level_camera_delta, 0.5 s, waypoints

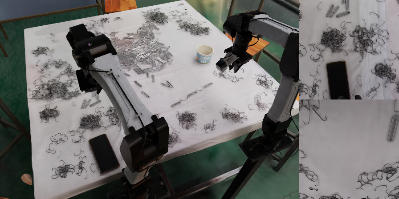R 379 681 800, 6 100 2, -55 1 83, 24. L -169 533 540, -15 88 44, 94 -1 33, 12. Camera 847, 0 74 67, 100 0 0

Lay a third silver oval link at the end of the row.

done
